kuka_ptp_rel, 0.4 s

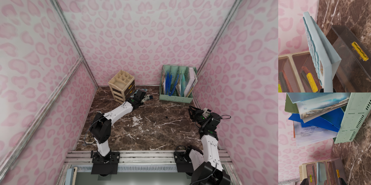R joints -30 48 26 2 -44 75, 297 -347 214, 93 25 -25, -25 -6 -97, 34. L joints -38 105 83 -21 -25 56, 439 50 190, 78 -8 -62, -63 -16 -76, 8. Camera -93 40 898, 63 2 -77, 0 -100 -2

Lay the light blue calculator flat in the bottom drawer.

R: PTP_REL {A1 0.00, A2 0.11, A3 0.02, A4 0.00, A5 0.00, A6 0.00}
R: GRIP(34.4)
L: PTP_REL {A1 2.68, A2 -2.06, A3 -6.53, A4 8.09, A5 6.01, A6 1.82}
L: GRIP(0.0)
